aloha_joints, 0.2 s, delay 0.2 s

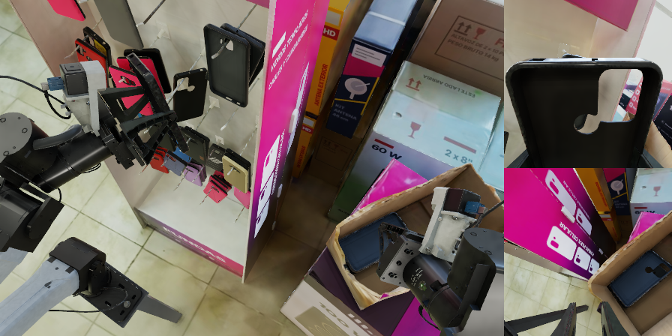R joints 25 71 69 -39 -14 19, 311 -122 262, 57 52 -64, 35 -85 -39, 23. L joints 6 32 37 -2 29 -18, 263 258 353, 92 -38 6, -38 -88 28, 75. Camera 65 -33 809, 37 24 -90, 54 -84 0
[0.112, 0.555, 0.649, -0.027, 0.503, -0.316, 0.81, 0.436, 1.239, 1.209, -0.682, -0.241, 0.327, 0.25]

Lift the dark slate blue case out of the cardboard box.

[0.252, 0.567, 0.718, -0.121, 0.264, -0.372, 0.65, 0.472, 1.413, 1.405, -0.904, 0.019, 0.541, 0.24]
